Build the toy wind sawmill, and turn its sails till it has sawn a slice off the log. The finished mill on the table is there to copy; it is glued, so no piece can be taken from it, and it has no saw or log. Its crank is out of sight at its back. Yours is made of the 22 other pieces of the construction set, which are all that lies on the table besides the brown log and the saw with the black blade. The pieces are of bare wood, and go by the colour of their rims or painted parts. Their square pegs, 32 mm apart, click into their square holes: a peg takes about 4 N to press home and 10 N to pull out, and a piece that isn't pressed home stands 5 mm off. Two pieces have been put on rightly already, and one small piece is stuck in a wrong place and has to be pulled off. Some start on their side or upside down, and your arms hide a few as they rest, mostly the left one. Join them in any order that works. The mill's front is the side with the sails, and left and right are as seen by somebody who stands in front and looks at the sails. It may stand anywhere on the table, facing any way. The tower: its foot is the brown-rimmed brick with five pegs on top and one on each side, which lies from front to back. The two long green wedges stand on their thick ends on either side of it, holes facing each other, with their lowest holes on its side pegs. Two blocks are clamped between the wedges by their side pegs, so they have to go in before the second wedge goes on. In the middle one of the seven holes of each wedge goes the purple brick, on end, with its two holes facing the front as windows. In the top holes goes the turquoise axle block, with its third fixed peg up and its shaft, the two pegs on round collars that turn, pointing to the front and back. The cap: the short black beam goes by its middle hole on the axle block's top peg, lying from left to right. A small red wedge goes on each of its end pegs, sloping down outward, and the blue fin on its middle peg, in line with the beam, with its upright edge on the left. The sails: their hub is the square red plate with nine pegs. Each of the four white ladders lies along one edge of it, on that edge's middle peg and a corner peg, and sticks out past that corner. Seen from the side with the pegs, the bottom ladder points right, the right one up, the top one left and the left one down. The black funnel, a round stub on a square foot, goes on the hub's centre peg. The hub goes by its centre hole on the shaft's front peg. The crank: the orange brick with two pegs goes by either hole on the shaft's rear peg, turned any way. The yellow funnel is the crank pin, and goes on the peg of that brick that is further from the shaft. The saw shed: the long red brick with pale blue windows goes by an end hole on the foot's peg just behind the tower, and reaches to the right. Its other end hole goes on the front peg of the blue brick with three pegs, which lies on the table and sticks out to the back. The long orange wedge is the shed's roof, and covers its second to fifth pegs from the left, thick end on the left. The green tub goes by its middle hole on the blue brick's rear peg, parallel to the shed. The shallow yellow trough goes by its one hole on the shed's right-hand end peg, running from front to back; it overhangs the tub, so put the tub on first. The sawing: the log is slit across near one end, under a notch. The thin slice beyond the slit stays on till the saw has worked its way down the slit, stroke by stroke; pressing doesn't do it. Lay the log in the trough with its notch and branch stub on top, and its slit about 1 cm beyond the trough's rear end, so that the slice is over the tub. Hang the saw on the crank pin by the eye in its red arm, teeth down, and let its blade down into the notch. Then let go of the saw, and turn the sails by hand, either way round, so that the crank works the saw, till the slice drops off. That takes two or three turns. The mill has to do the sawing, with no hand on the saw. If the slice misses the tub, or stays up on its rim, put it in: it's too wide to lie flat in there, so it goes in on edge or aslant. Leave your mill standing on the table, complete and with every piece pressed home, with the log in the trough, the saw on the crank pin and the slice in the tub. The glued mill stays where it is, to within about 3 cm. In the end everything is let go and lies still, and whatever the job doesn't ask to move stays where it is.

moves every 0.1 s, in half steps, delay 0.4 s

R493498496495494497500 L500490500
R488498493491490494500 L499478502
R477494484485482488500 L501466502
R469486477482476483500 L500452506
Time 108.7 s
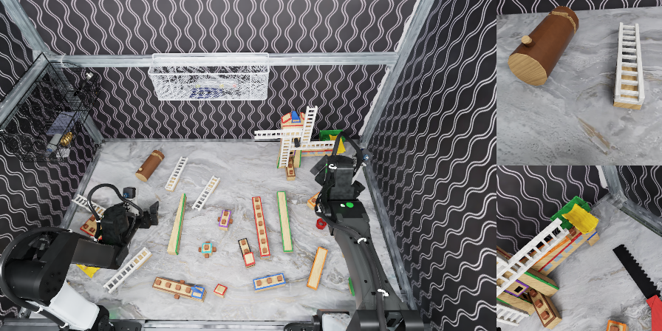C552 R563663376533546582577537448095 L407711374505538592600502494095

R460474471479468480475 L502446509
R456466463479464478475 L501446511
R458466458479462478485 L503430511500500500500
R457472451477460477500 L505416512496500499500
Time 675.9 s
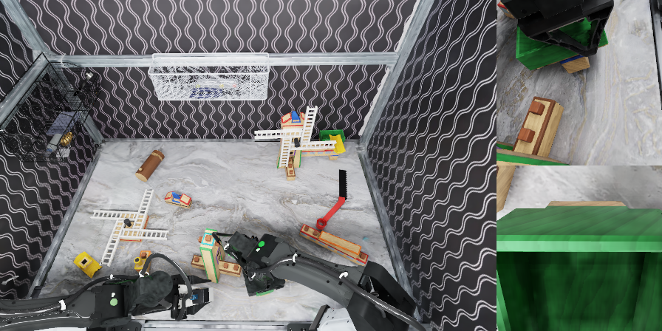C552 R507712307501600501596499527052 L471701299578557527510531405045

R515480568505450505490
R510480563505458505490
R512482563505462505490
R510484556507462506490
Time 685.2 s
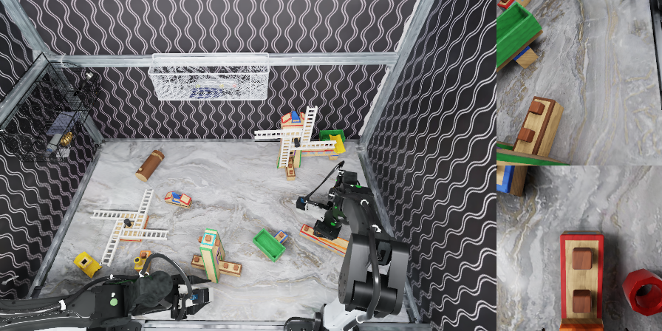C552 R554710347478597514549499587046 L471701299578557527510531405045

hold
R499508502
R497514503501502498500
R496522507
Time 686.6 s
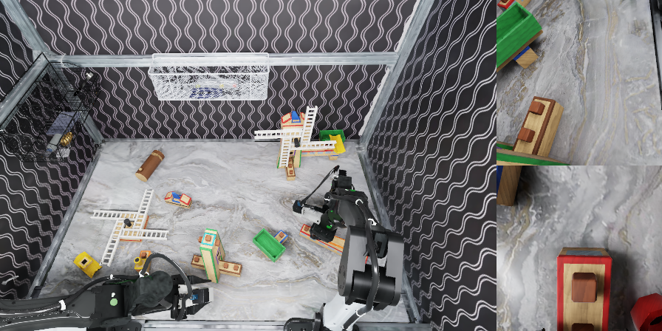C552 R552717348476596513547499588046 L471701299578557527510531405045

R497516505
R497516503
R497518503
R499516502
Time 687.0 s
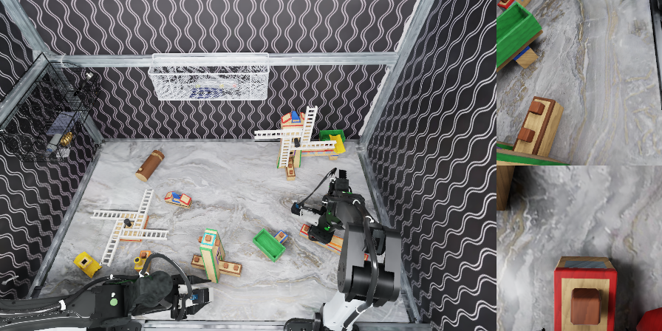C552 R551721349476596514547499588046 L471701299578557527510531405045

R499514504
R499508504
R499506502
R500504500
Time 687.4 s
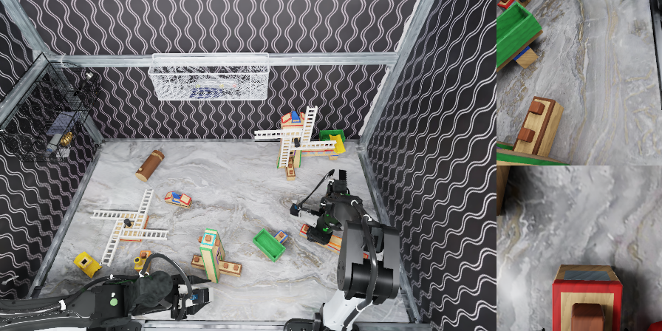C552 R550723349476596514547499588046 L471701299578557527510531405045

hold
hold
hold
hold
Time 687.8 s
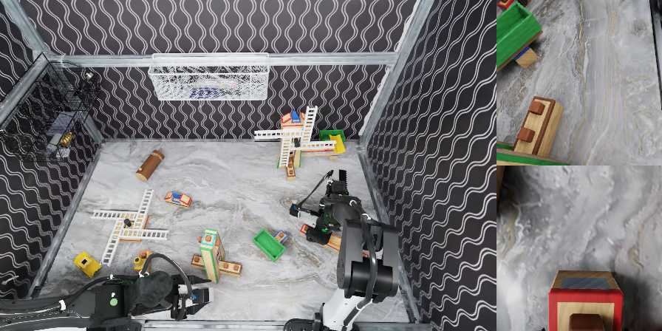C552 R550724349476596514548499588046 L471701299578557527510531405045

R504502499
R504502499
hold
hold
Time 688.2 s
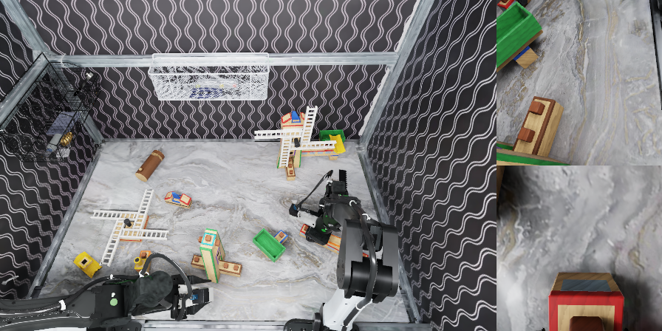C552 R550724349476596514548499588046 L471701299578557527510531405045

R500500500500498500460
R500500500500498500460
R500500500500498500470
R500500500500498500469
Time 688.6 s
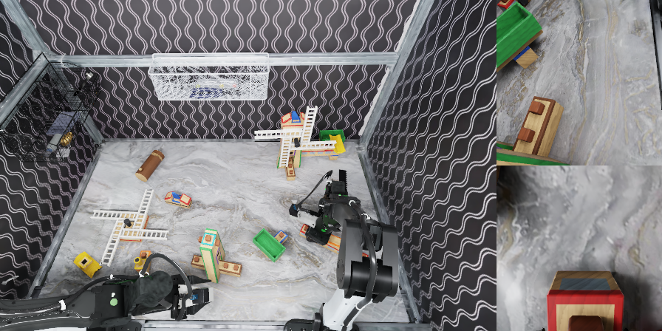C552 R550724349477596514549499587046 L471701299578557527510531405045

R500500500500498500469
hold
hold
hold
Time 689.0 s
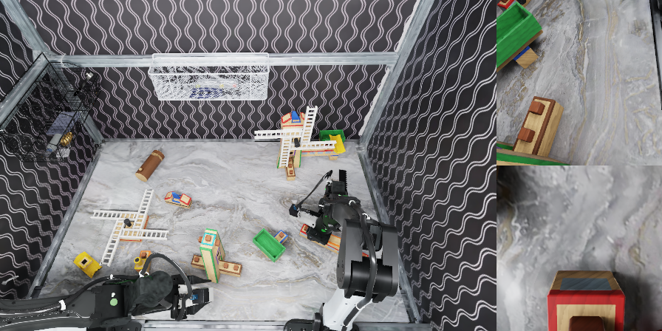C552 R550724349478596514549499587032 L471701299578557527510531405045

hold
R500490500 L496480499
R500480500 L494460500
R500472500 L505430503499502502500
R500462500 L520408511
R501458504 L524418511
R489440510504504499490 L521424508496506507500
R477426508504510499490 L517426505494508513500
R450412501507518498490 L517414505495508511500
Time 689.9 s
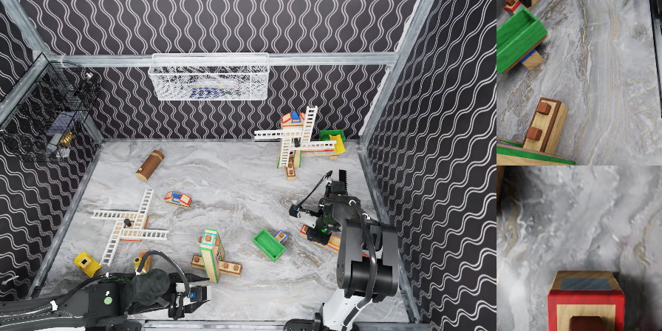C552 R550724348477597512548500588032 L471695300578557527511531406045

R433406495507528498490 L515408504495510509500
R427412485505534497490 L508418502493510511500
R432420482502540499490 L504426501493510512500
R456436486502538499490 L501448496493510512500
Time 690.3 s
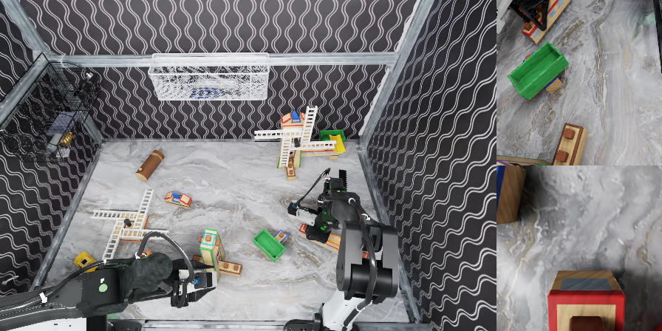C552 R548720348477597511548502588032 L476679303578557527511531406045

R466448489504536501490 L501448496493510512500
R472452490506534502490 L502444501492512514500
R469454492508532502490 L507430506491512512500
R479472494508524502490 L512428518489514510500
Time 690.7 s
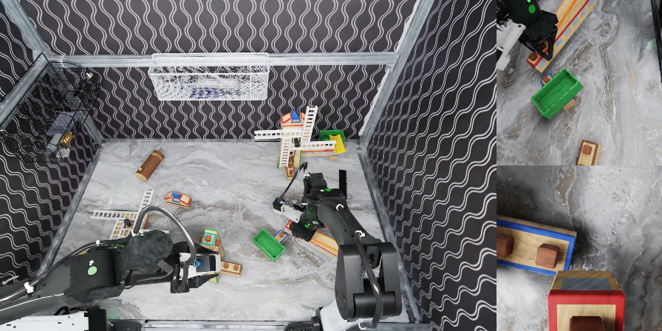C552 R535710345479597513555500583032 L479663305578558525509530405045

R492490500508520502490 L515436523487518511500
R503508503506516500490 L516448525484520514500
R503504505506510500490 L524468533480522511500
R501494511508508500490 L527486538478524511500
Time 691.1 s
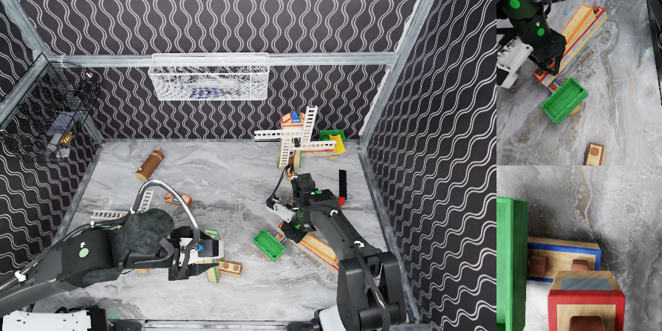C552 R529706343481597515565501576032 L480651308576561522506528404045

R500486515510506501490 L529500545477526508500
R499486512510506501490 L531518546478526504500
R499486510508504500490 L531530546479524501500
R499486510508504500490 L530538541480522497500
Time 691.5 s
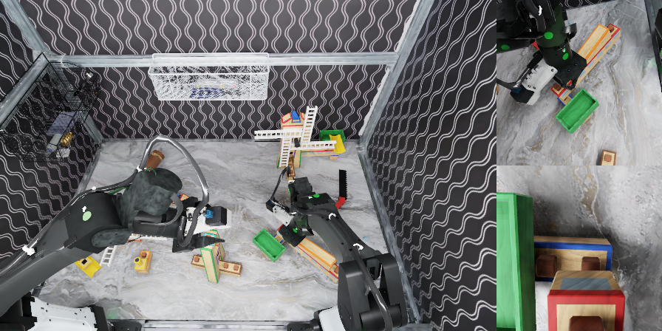C552 R528708341482597514568502573032 L484640317575564516501523403045

R500488508508504502490 L532540544483520493500
R500488506506504502490 L532546544486518492500
R499490504 L531546546489518489500
R500496500 L531550548492516485500
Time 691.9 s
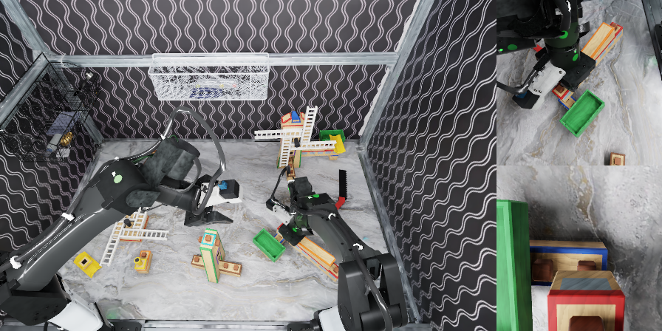C552 R528708342482597516569501572032 L489643329574567506495514401045

L531556548493514486500
L529564545493512488500
L526574542493512488500
L523582539491512487500
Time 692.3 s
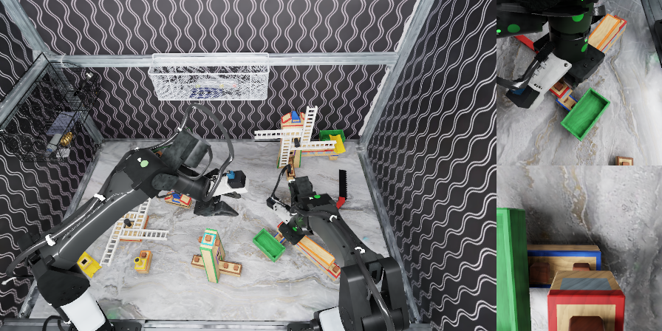C552 R528707343482597519570499571032 L491651337574567498491507401045

L519578536493512488500
L516578533493510486500
L513580528495510486500
L510582523495510486500
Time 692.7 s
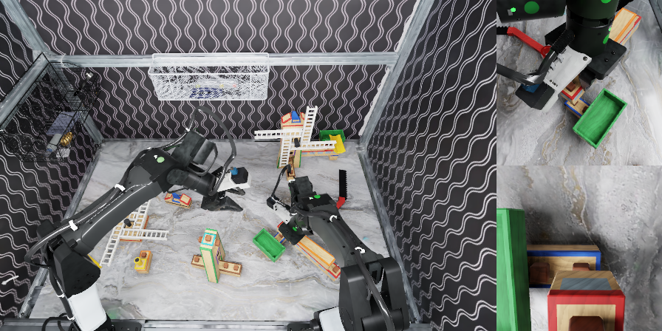C552 R528707343482597519571499571032 L493662346576564494489504401045

L507584520495510486500
L504588516495510486500
L501586511495508486500
L505556505497508489500
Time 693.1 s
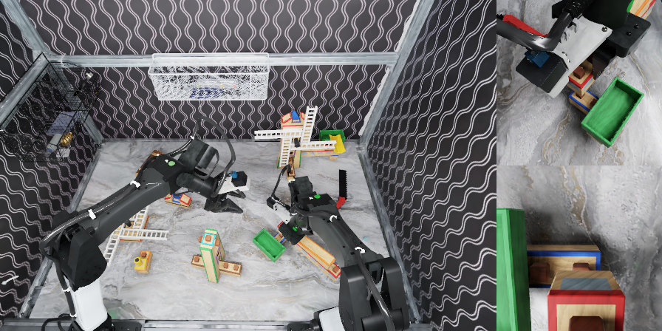C552 R528707343482597519571499571032 L493675352578562491488501401045

L506546502497508489500
L504540499499508489500
L500548494496508491500
L498550493494506492500
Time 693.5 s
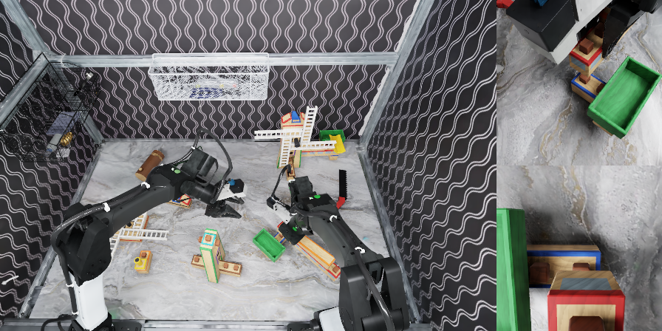C552 R528707343482597519571499571032 L492687354579560489487499401045

L502538494494506492500
L502532494494506492500
L502528492494506492500
L501530490493506494500
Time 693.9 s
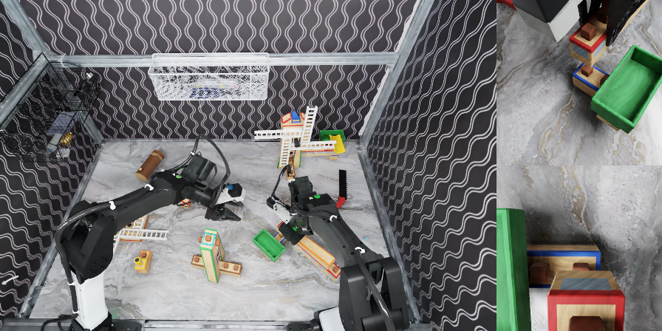C552 R528707343482597519571499571032 L491694355581558489486500401045

L499534489493506494500
L499534489493506496500
L499532489493506496500
L501526490493506496500
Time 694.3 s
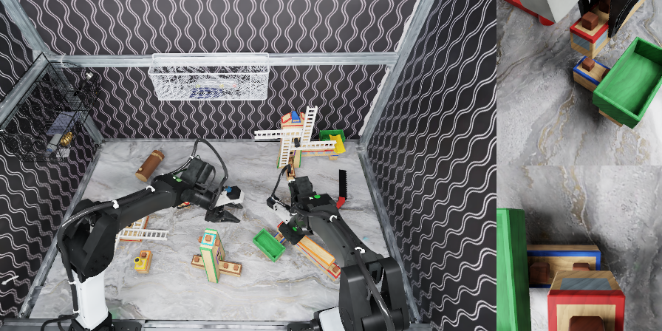C552 R528707343482597519571499571032 L490697355582557489486501401045

L501520488493506496500
L503518488493506496500
L501516488493506496500
L501518488493506496500
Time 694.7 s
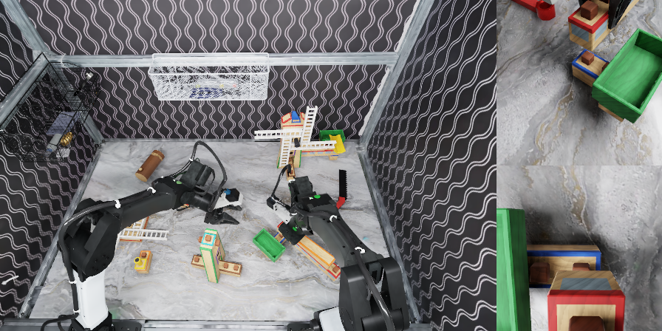C552 R528707343482597519571499571032 L490700355582556489486501401045

L501518488491506495500
L501516490492506498500
L502510494494504498500
L501502496
